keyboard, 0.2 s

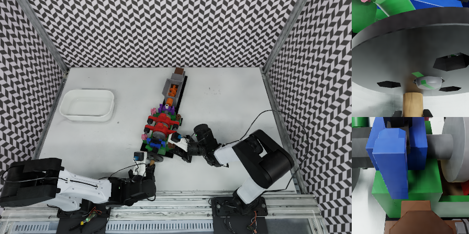R -7 845 350, -84 50 20, 23 0 97, 14. L -95 842 270, 34 54 77, 94 -27 -23, 17. Camera 880, 1 85 52, 100 -1 0

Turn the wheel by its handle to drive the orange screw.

R> x14 L> a10 r2 w2 j1 x17
